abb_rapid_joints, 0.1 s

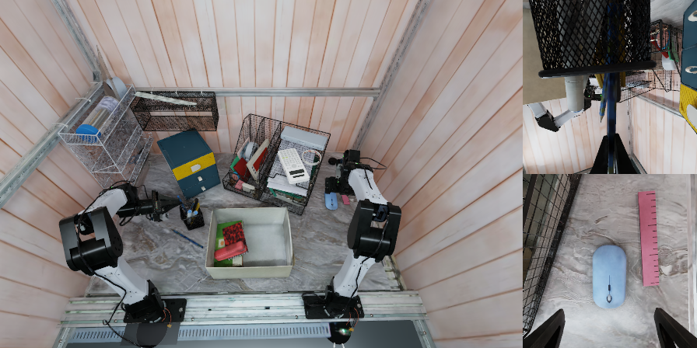R joints -12 106 85 -49 -1 -5, 420 -392 105, 34 -5 -94, -11 -99 1, 84. L joints 21 103 69 -66 76 -73, 334 258 166, 29 -92 -25, 96 28 10, 7. Camera -120 -55 886, 63 -1 -77, -2 -100 0
T_ROB_R: MoveAbsJ [-12.0,106.0,85.5,-48.8,-1.2,-5.5], vmax, fine, tool0;
T_ROB_R: g_MoveTo 84.1;
T_ROB_L: MoveAbsJ [20.7,102.5,68.6,-66.2,75.6,-73.4], vmax, fine, tool0;
T_ROB_L: g_MoveTo 6.5;

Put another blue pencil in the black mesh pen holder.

T_ROB_R: g_MoveTo 84.9;
T_ROB_L: MoveAbsJ [20.3,105.7,66.7,-60.3,75.7,-73.1], vmax, fine, tool0;
T_ROB_L: g_MoveTo 3.8;
